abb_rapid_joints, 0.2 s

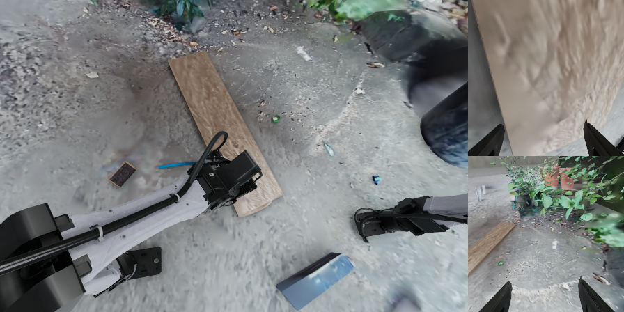R joints -51 97 115 -89 -75 -69, 315 -535 414, 81 54 -23, 55 -83 -2, 66. L joints -62 99 58 -28 4 -81, 162 60 43, 11 -36 -93, 28 -88 38, 79. Camera 60 134 632, 33 -12 -93, -15 -99 8
T_ROB_R: MoveAbsJ [-51.5,96.8,114.8,-88.8,-75.1,-68.5], vmax, fine, tool0;
T_ROB_R: g_MoveTo 65.8;
T_ROB_L: MoveAbsJ [-62.5,99.1,58.3,-27.7,4.4,-80.7], vmax, fine, tool0;
T_ROB_L: g_MoveTo 78.5;

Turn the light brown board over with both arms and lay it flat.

T_ROB_R: MoveAbsJ [-47.3,94.8,108.1,-89.6,-74.0,-74.8], vmax, fine, tool0;
T_ROB_R: g_MoveTo 66.1;
T_ROB_L: MoveAbsJ [-63.2,102.8,62.4,-25.8,5.0,-82.3], vmax, fine, tool0;
T_ROB_L: g_MoveTo 77.9;
